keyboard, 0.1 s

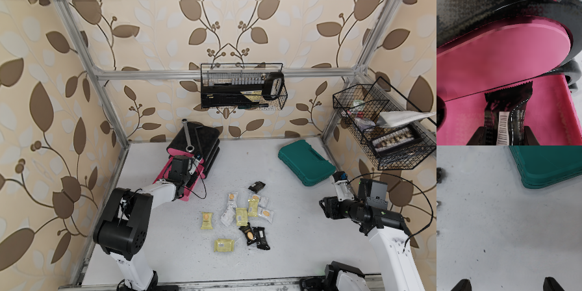R 401 689 378, -8 76 64, 99 0 12, 55. L -135 757 576, 10 61 78, 79 43 -44, 25. Camera 870, 0 72 69, 100 0 0

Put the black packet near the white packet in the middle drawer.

L> r1 x2
